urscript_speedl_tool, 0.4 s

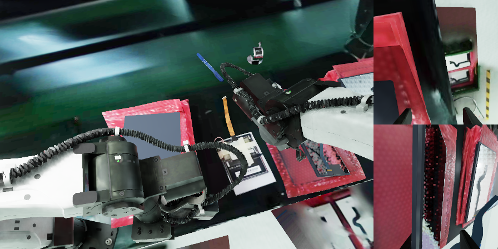R 233 470 241, 59 71 40, 69 -69 21, 42. L -87 483 39, 8 98 -17, 5 -17 -98, 52. Camera 564, -7 88 47, 100 8 0

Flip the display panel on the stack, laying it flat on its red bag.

speedl(in_tool([-0.003, -0.124, 0.029, 0.02, 0.02, 0.03]), a=5) # right
rq_move(140) # right
speedl(in_tool([-0.002, -0.066, 0.005, 0.00, 0.01, 0.01]), a=5) # left
rq_move(114) # left
